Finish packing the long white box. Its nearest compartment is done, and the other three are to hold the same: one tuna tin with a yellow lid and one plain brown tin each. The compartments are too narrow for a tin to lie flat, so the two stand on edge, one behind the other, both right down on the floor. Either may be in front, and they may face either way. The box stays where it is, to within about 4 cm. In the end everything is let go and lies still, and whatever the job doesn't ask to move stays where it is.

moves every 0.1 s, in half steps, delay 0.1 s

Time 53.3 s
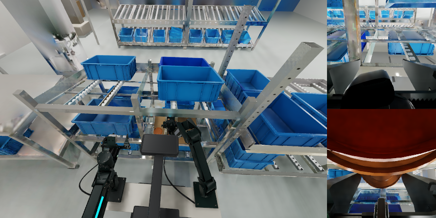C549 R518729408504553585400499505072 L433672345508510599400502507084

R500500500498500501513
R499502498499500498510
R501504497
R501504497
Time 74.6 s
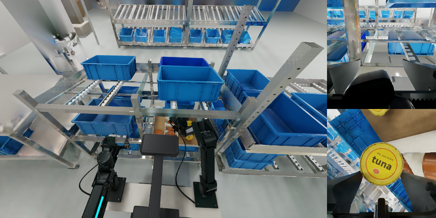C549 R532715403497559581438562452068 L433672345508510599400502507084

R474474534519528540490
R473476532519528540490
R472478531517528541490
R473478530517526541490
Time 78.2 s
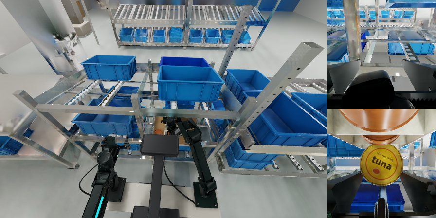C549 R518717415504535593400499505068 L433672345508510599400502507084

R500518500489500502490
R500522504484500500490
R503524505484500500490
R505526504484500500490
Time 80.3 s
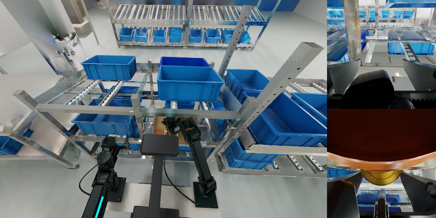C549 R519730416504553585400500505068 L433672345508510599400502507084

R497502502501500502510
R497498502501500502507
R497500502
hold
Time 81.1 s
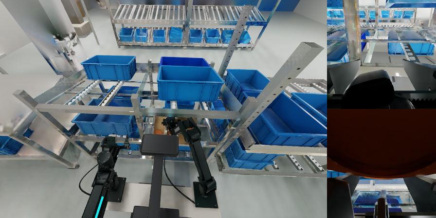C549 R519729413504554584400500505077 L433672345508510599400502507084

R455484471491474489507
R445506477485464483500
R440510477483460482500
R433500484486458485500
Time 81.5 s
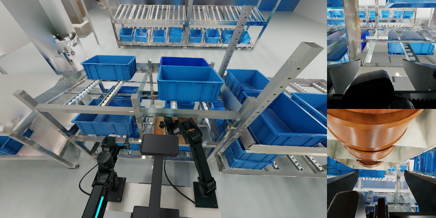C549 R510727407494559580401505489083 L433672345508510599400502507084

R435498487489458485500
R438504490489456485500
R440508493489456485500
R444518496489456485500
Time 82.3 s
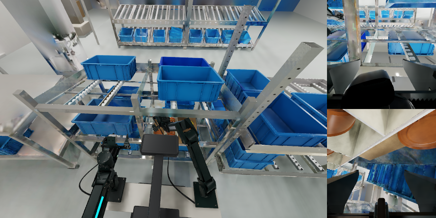C549 R488731406465571561422514439083 L433672345508510599400502507084

R461558486478462483500
R464554491476470482500
R466550494476476482500
R473544490476480482500
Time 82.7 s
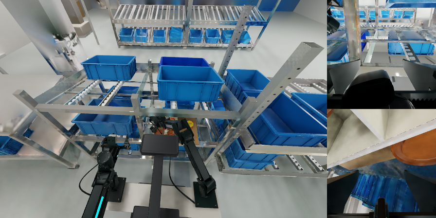C549 R481740407462581544437512423083 L433672345508510599400502507084

R481538483473480481500
R492526475472482479500
R503516466472484479500
R510502450471486478500
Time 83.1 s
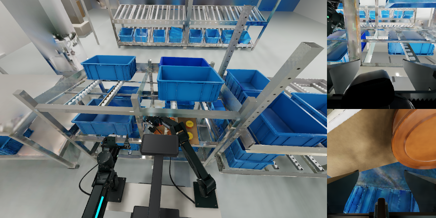C549 R477745406467590529446507416083 L433672345508510599400502507084

R512492442472488477500
R509496453480492482500
R510502457485494483500
R511508459486496485500
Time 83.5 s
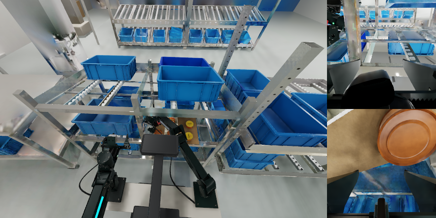C549 R478743400476596515452502412083 L433672345508510599400502507084

R510504462489496485500
R504502467491496489500
R504500472492496491500
R505496476493498492500
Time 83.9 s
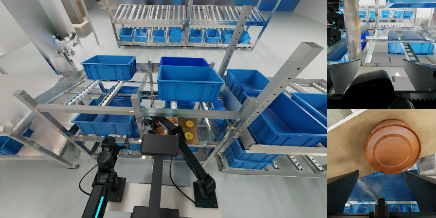C549 R479744394484598509454501411083 L433672345508510599400502507084

R505494481494498494500
R504494479494498494500
R504494479494498494500
R502496483495498496500
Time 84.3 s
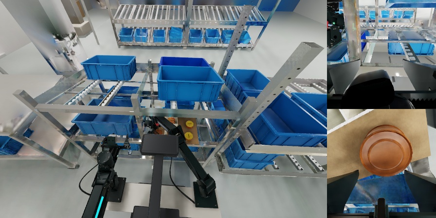C549 R480744391487599507454500411083 L433672345508510599400502507084

R503496489
R502496492
R501496495
R501496495
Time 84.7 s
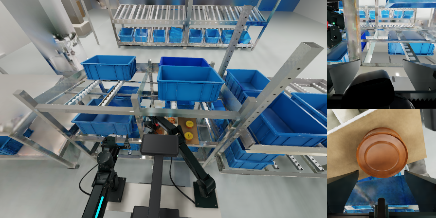C549 R480744390488599506455500411083 L433672345508510599400502507084

R501496495
R501496497
hold
hold
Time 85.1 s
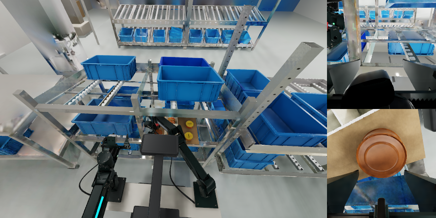C549 R480743389488599505455499411083 L433672345508510599400502507084

hold
hold
R507504496498506497500
R515506494496512493500
R521508492495516491500
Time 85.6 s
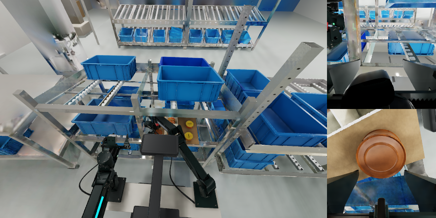C549 R481743389489599505453499411083 L433672345508510599400502507084

R524512490494518490500
R521514492495514491500
R518512494496510493500
R511510498498506497463
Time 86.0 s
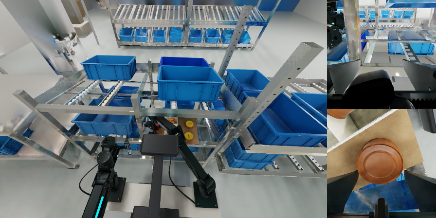C549 R484744388494600503447500415083 L433672345508510599400502507084

R509508499499504498463
R507506500499502498476
R507508500499502498476
R506508499499502498476
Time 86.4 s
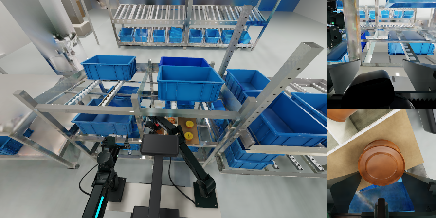C549 R484744388495600503446500416071 L433672345508510599400502507084

R507500500
R507490500
R509484520513504490490
R513480541527506482490
R506470561538506482490
R494466573544504488490
R488464579545504494490
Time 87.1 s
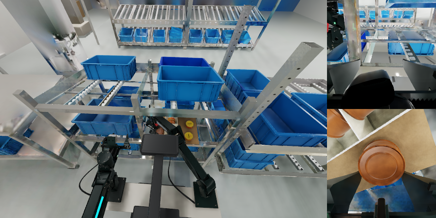C549 R487742394505598517444517419071 L433672345508510599400502507084

R488462586547506498490
R486460587546508503490
R482460587546510508490
R476464581545510513490
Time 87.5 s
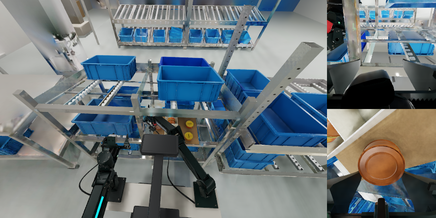C549 R485737408507590542442538428071 L433672345508510599400502507084

R474468575543510519490
R478472566540508521490
R484466563539508523490
R492456558541508527490
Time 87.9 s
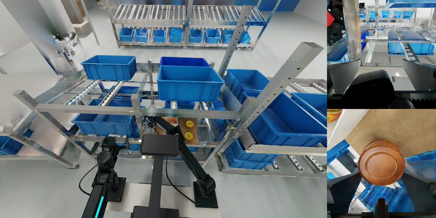C549 R481736419502580560436547440071 L433672345508510599400502507084

R497452555540508530490
R505450548539506531490
R508450542537506532490
R513442539537506536490
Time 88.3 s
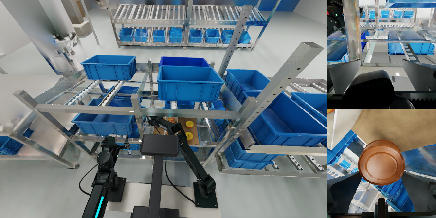C549 R483732425493566575427547451071 L433672345508510599400502507084

R518436536538506538490
R524424530537508539490
R530416524537510539490
R537410516535514540490
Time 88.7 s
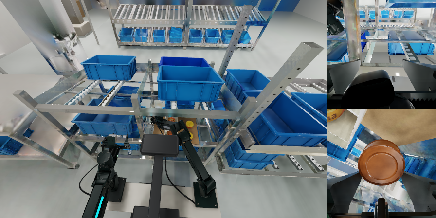C549 R488726429486550585416540463071 L433672345508510599400502507084

R543408507532518539490
R556420504527522538490
R566430506526524536490
R551448507520518526490
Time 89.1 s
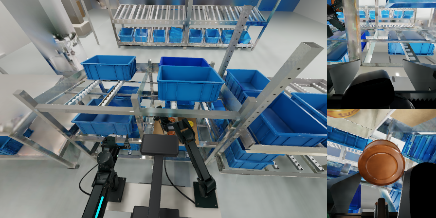C549 R498715429487535593406526477071 L433672345508510599400502507084

R552466509516518523490
R551474507515518521490
R553478508514518520490
R544476509512514516490
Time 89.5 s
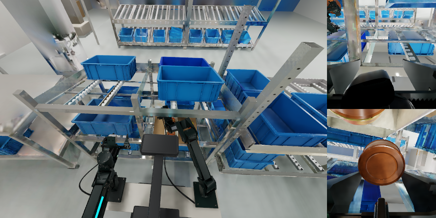C549 R508714429494528596402515489071 L433672345508510599400502507084

R534478510512512516490
R527482510512512516490
R524484509513510514490
R520490507509508511490
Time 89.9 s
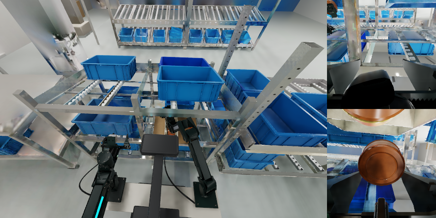C549 R514713430499524597400507497071 L433672345508510599400502507084

R518490508508508509490
R517490506508508509490
R517490506510508508490
R518488508510508508490
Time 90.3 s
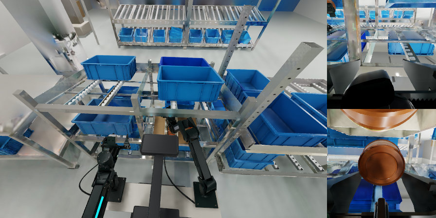C549 R517714431502523597400503501071 L433672345508510599400502507084

R513484506509506507490
R506482506507504505490
R503482505507502505490
R500482504508502502490
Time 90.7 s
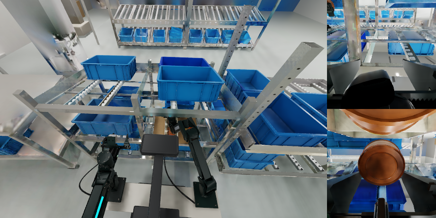C549 R519715431503523597400501503071 L433672345508510599400502507084

R500482504508502502490
R500482504506502503490
R500486504
R499492503
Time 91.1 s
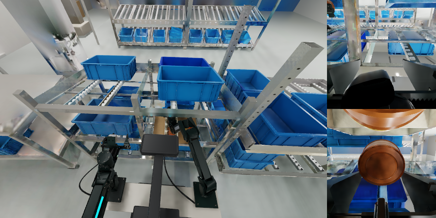C549 R519714431504521598400500504071 L433672345508510599400502507084

R501492502
R500494500
hold
hold
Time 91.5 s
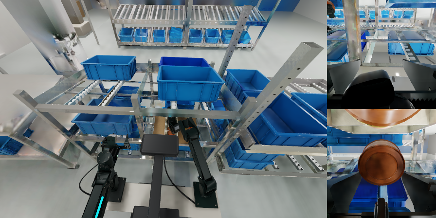C549 R519713432504520598400499504071 L433672345508510599400502507084

R500524500491500501490
R501550502481502499490
R501562495483502498490
R502570483489500497490
R501554486
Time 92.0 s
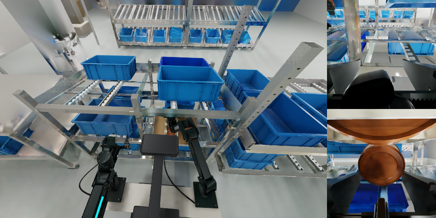C549 R519719432505526596400499505071 L433672345508510599400502507084

R499538491
R498526497
R496524498
R496518498500500500514
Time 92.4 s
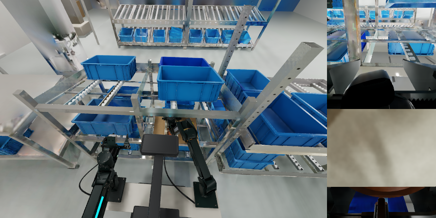C549 R520726430505527596400500505071 L433672345508510599400502507084

R497510499500500500507
R497506499
R497514495
R499518494494500497500
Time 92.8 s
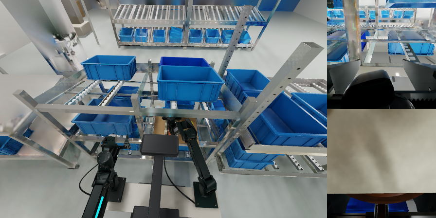C549 R519725431505525597400499506078 L433672345508510599400502507084

R499518494494498497500
R499518494495498499500
R500496507490498499460
R501476518486500499460
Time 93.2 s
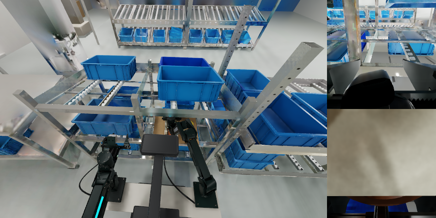C549 R519726430505527596400500506071 L433672345508510599400502507084

R501480518487500501460
R503494512489500502480
R504524502487500501492
R504530500487500501500
